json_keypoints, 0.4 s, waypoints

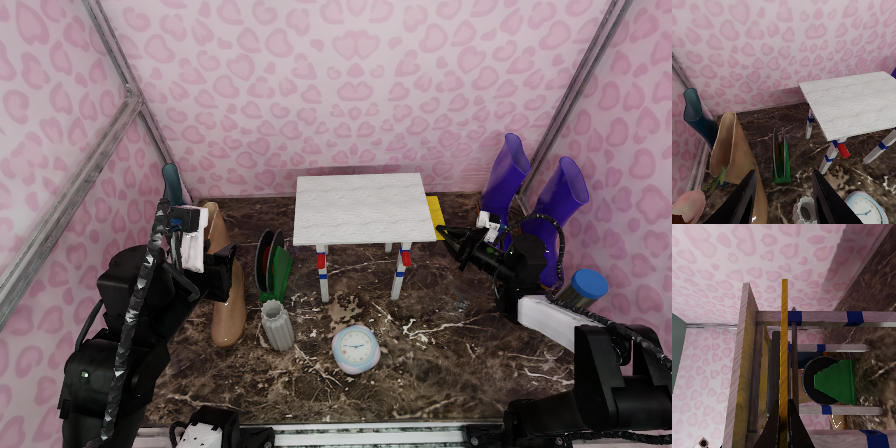R 388 -181 247, 69 72 0, 0 0 -100, 5. L 229 255 416, 92 -19 -34, -21 -98 0, 44. Camera -119 55 892, 64 1 -77, -1 -100 -2
{"right": {"points": [305.5, -268.1, 247.2, 388.4, -181.3, 259.5, 388.3, -181.2, 234.6]}, "left": {"points": [118.8, 278.5, 457.7, 222.5, 224.2, 416.3, 235.7, 286.5, 416.6]}}

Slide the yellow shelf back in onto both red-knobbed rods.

{"right": {"points": [306.4, -258.8, 247.3, 389.9, -172.6, 257.2, 389.8, -172.5, 237.2]}, "left": {"points": [118.7, 278.5, 457.7, 222.4, 224.1, 416.3, 235.7, 286.7, 416.7]}}
